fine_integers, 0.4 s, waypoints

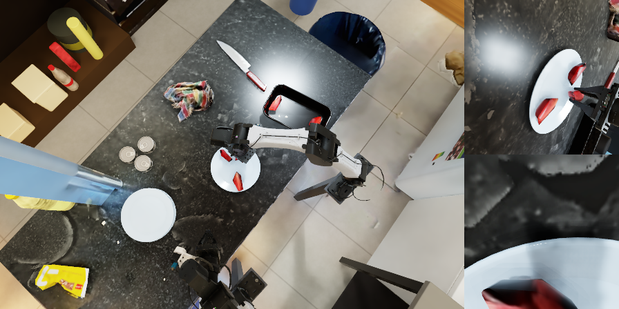R 372 -69 34, -2 -1 -100, -99 -11 2, 28. L 233 225 163, 58 -50 -65, 51 -40 76, 19. Camera 213 137 1143, 16 -16 -97, -71 -71 0
37206,-6855,3357,23302,-20787,-93,2754,23346,22486,16273,20895,9912,4355,1903

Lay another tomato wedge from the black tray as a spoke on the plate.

37127,-6825,3259,23252,-20885,-61,4222,23303,22452,16250,20915,9795,4388,1982
